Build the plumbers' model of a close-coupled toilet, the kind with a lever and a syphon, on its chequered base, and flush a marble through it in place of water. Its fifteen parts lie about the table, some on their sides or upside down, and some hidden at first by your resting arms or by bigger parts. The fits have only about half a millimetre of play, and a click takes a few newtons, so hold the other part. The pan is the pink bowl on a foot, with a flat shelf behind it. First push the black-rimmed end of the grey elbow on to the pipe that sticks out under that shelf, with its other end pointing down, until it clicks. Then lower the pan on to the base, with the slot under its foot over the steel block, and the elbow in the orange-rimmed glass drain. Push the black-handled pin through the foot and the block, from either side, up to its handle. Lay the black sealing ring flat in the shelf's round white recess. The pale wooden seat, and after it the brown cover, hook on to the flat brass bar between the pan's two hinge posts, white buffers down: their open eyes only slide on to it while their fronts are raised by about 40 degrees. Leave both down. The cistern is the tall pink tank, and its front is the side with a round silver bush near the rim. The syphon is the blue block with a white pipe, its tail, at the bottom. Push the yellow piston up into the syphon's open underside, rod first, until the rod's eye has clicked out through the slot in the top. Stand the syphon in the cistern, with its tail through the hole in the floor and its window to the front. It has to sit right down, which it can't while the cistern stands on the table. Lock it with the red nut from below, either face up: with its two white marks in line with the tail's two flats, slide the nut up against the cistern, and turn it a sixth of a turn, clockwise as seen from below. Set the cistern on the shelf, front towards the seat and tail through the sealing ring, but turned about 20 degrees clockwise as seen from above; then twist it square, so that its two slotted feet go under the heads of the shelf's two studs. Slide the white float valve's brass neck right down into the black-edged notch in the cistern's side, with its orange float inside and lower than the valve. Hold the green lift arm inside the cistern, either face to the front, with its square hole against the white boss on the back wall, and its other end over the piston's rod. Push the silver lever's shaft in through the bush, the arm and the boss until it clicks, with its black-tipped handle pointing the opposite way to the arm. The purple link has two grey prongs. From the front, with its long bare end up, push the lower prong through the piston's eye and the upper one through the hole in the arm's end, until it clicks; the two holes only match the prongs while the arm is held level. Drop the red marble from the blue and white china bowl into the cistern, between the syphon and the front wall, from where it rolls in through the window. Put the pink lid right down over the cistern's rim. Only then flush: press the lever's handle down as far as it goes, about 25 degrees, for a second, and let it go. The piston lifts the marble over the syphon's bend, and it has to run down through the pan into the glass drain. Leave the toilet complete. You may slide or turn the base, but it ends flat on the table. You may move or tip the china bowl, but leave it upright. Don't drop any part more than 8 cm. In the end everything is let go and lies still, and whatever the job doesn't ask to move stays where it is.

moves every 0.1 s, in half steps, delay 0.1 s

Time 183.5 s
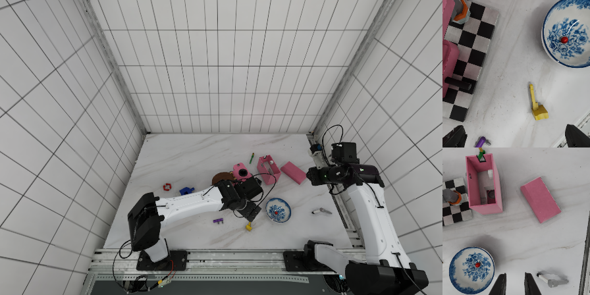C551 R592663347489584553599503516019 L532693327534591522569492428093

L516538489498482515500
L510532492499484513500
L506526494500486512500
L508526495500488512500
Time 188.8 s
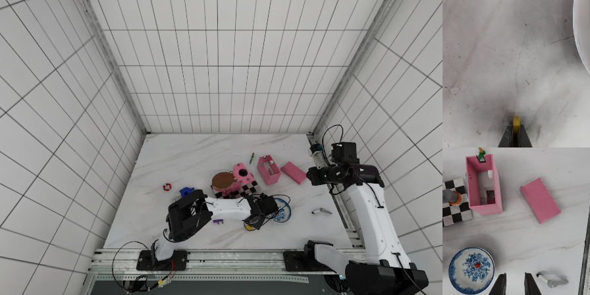C551 R592663347489584554599503516019 L540722324517597519579498439006

hold
hold
hold
hold
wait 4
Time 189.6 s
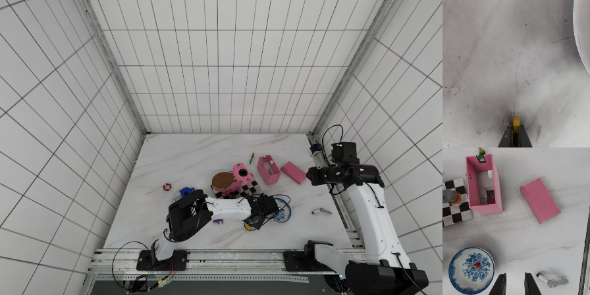C551 R592663347489584554599503516019 L540722324517597519579498439006

R500500500500500500522 L500470504499496497496
R500502500500500500522 L498440508499494495496
R500502500500500500512 L500428507499494495496
L500406519498484485496
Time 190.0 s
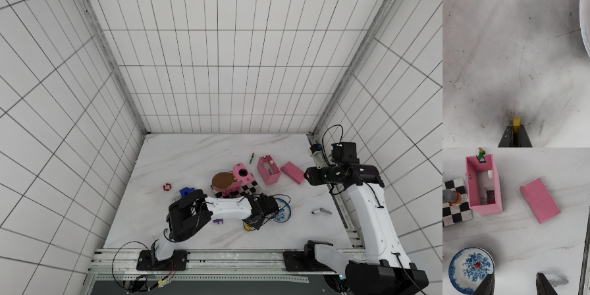C551 R592663347489584554599503516040 L539721323514597518579500439006

L494390529496476476496
L489382533495470474496
L489376538493464468496
L489380538492462467496
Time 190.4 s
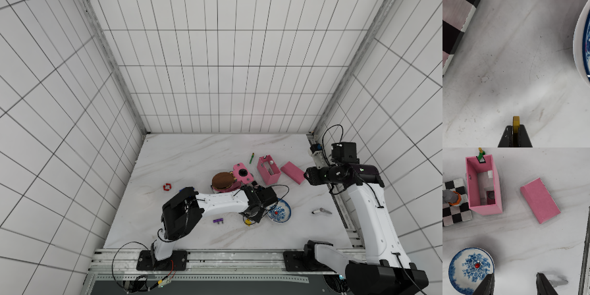C551 R592663347489584554599503516041 L538710328517597517585494447006

L492406525493470473496
L488412528491466472496
L489412531491462469496
R470496496511490497500 L486404538490458466496
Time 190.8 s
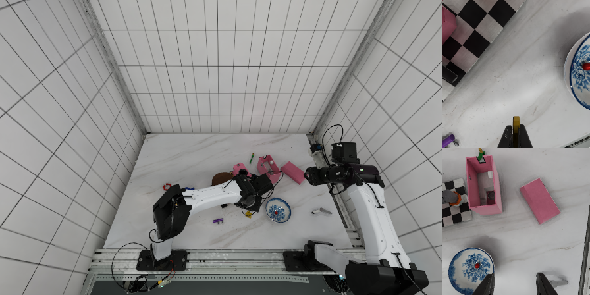C551 R592663347489584554599503516041 L535701333523596516591484462006

R441492493523478493500 L488394544492456463496
R444492492522480495500 L493408531496466467496
R445488495526482492500 L492410528495466466496
R441488504529484490500 L490410529493464465496
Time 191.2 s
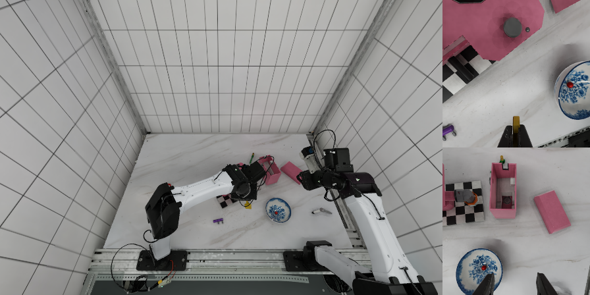C551 R583662345484578560596498528041 L532692339530594517595473482006

R453498504521488492500 L493420526495470469496
R450490505527488493500 L490410532496468467496
R448484509533490492500 L490404532497464466496
R455490505526490492500 L493414526497472470496
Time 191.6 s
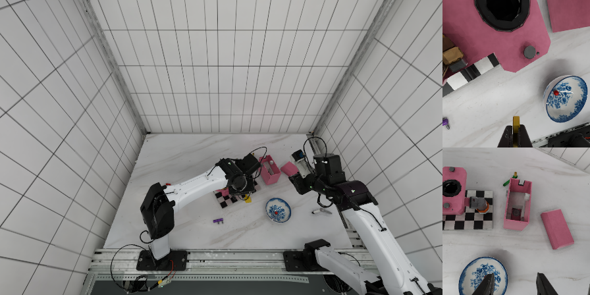C551 R573661343479571567591489540041 L530686344536592518593464498006

R451484508529490494500 L490408529498468468496
R451480512535492493500 L488404532497464466496
R455488508527492493500 L490416524497470470496
R451484508530490492500 L487410529498468468496
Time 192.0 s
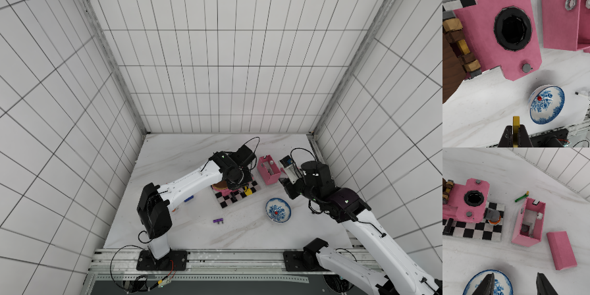C551 R562660341472562573584479550041 L528678349541589521589456515006

R446478512535490493500 L486404531497464466496
R455482508529490494500 L488416523500472469496
R448480509533488492500 L485418528499468467496
R444474511537488492500 L484422530497466466496
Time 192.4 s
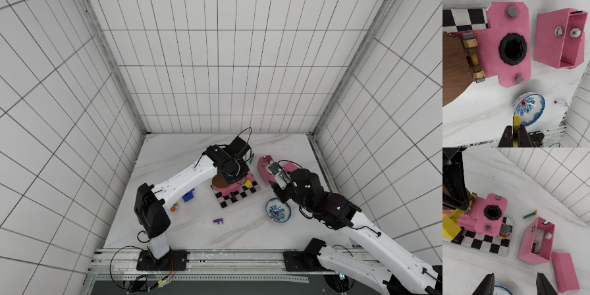C551 R553659340466554577578470555041 L526672354544586525581450530006

R453480509532488493500 L489430526500472469496
R453480509532488493500 L491432530501470468496
R455480513530490492500 L494436529503472467496
R446482508531488491500 L494438529504472465496
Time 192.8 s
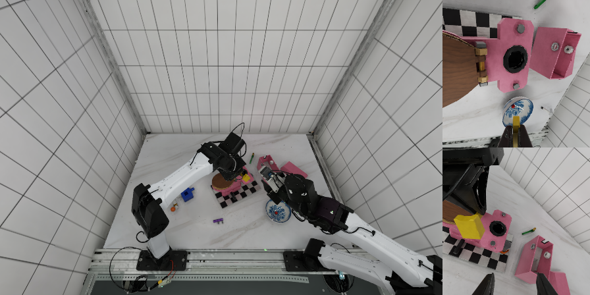C551 R545657340460543581572460557041 L523670357546584527572446544006

R462486510523492493500 L496444523506478471496
R471488510522496495500 L499452513506486478496
R475488511518496497500 L503458507509492482496
R473492507516496496500 L502460504509496485496
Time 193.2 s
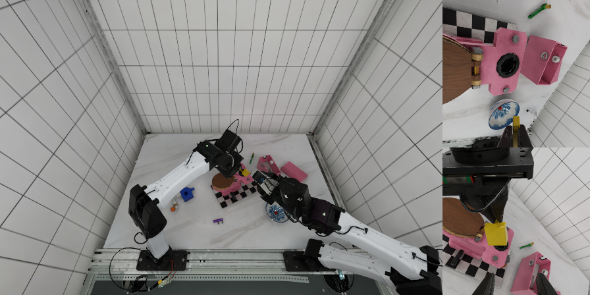C551 R538655340455536582566451557041 L522667361549581531563442552006

R475494506515496495500 L501460503508498486496
R480496507514496497500 L501460503508498486496
R483498506512496496500 L499464502507498488496
R480498507512498496500 L499476502505498491495
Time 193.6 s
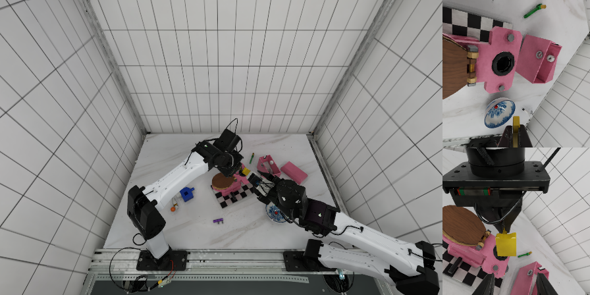C551 R535654340452531582563447557041 L522665361552579533560439551006

R478498505512496496500 L501492503
R484502504509498496500 L502504501
R491502507507500497500 L502508501
R496502507 L500508500
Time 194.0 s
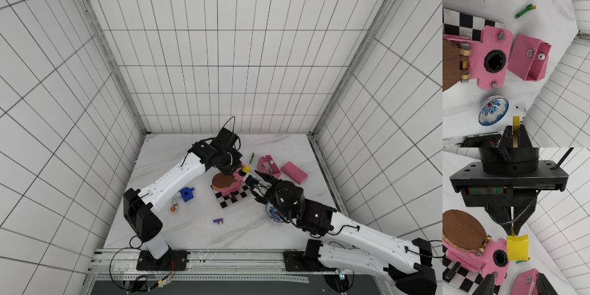C551 R532654340450529582560443556041 L522661361554576535558436550006

R499504506 L500508500
R499506506 L500506500
R499506506 L500506500
R499506506 L502506501
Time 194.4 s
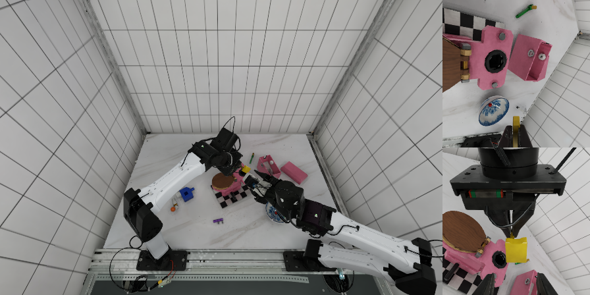C551 R532653340450528582560443556041 L522662361554576535558436550006

R500504504 L502506501
L501504503
L502504501
L502504501
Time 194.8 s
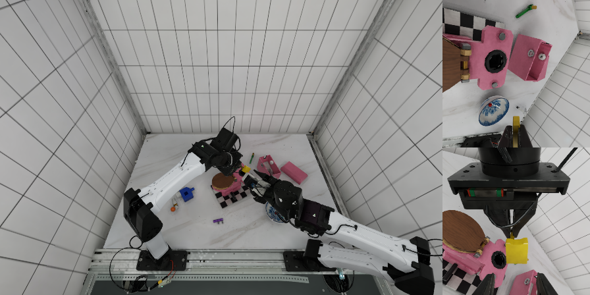C551 R531654340451528583560442555041 L522662361554576535558436550006

L500504500
hold
hold
hold
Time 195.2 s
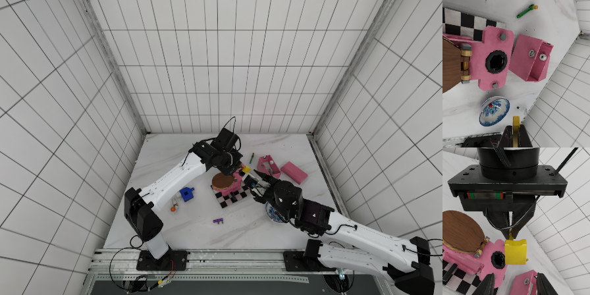C551 R531654340451527583560442555041 L522662361554577535558436551006

R497508512501500503500
R493512524
R490512529502498504500
R488506528502496504500
R486498520503494507500
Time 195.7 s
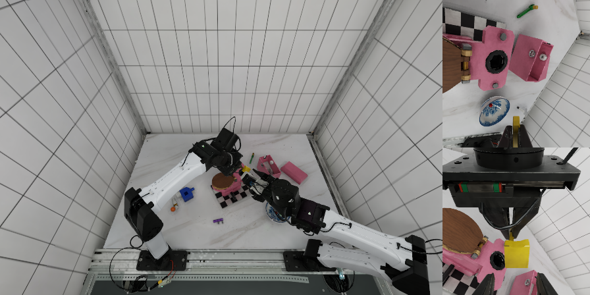C551 R531657344452528583560442554041 L522662361554577535558436551006

R485494517503494507500
R485496514503494507500
R486498515502496504500
R487500513
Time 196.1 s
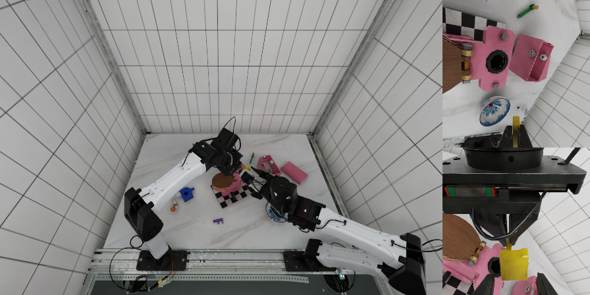C551 R529657346451526583561442554041 L522662361554577535558436551006

R490498513
R492496509
R494494506
R496492502
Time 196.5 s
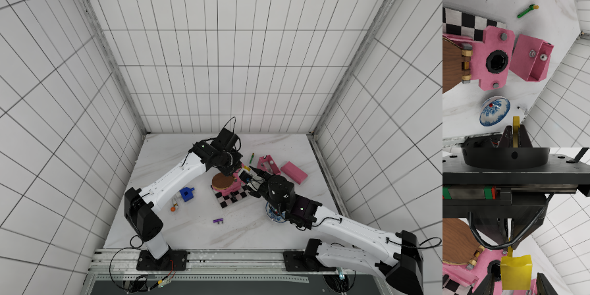C551 R528658348451526583561442554041 L522663361554577535558436551006

R496494502
R499494502
R499494502
R499494502
R497494501
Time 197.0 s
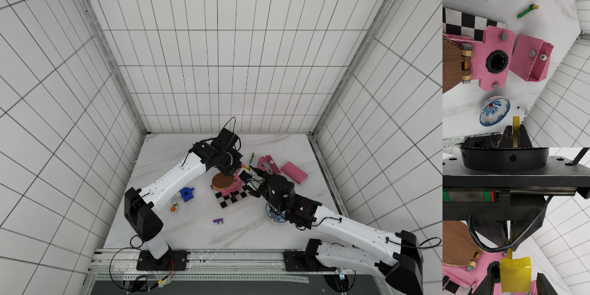C551 R528658348450526583561442555041 L522663361554577535558436551006

R497496501
R499494502
R499494502
R500496500
R500496500
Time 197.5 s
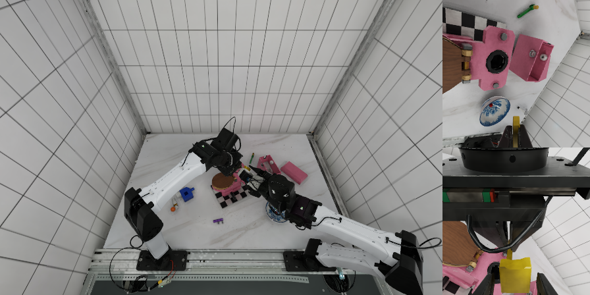C551 R528658348450525582561442555041 L522663361554577535558436551006

R500494500
R500496500
R500496500
R500496500
R500496500
R500496500
R500496500
R500496500
R500496500
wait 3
R500500500500500500460
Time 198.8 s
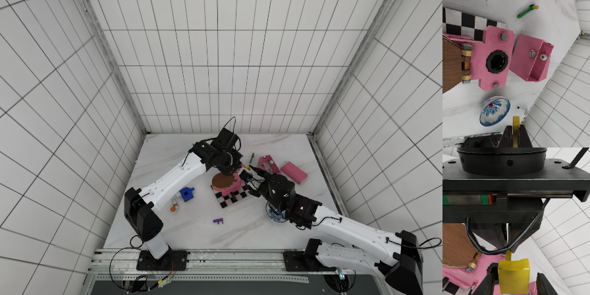C551 R528658348449525583561442555041 L522663361554577535558436551006

R500500500500500500460
R500500500500500500477
R500500500500500500477
R500500500500500500477
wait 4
L503500499500502500540
L505500496500502500540
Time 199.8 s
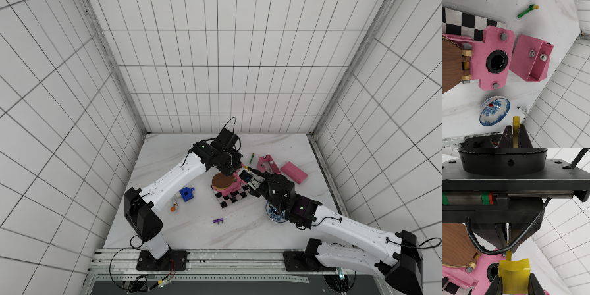C551 R528658348449525582561442555024 L522662361554577535558436551012

L504500498500500500540
L504500498500500500540
L491482495500500500538
L482466491500500500519
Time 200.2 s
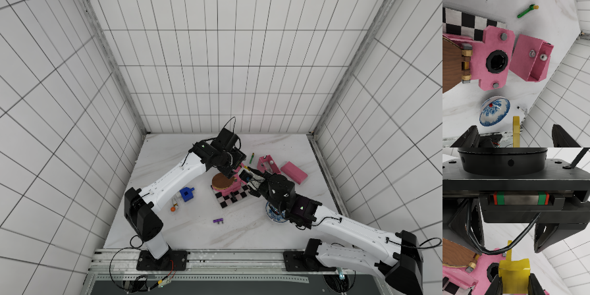C551 R528658348449525582561442555024 L522662361554577535558437551077

L476448486
L471440483
L455468482506514506500
L442498484509528512500
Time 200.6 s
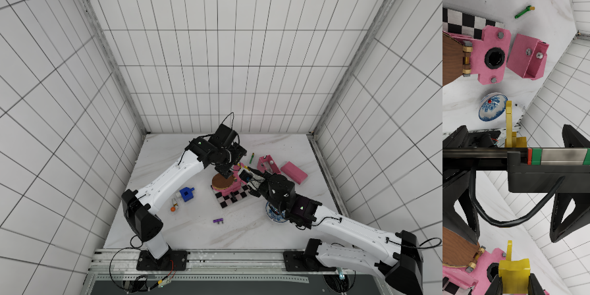C551 R528658348449525582561442555024 L520656360554577535558436551088

L432524485514540520500
L433542483513548524500
L439548482515554525500
L441546481516556524500
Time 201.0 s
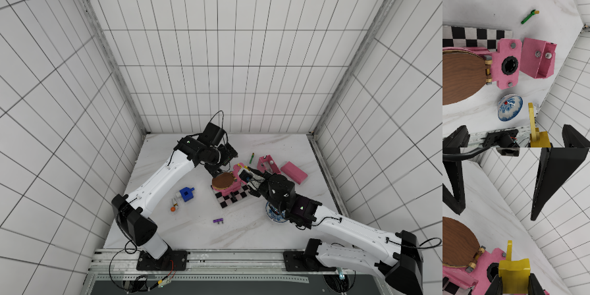C551 R528658348449525582561442555024 L510658360553579531569439539088

L440542483519558523500
L440538480519558523500
L441538481519558523500
L440542480519558523500
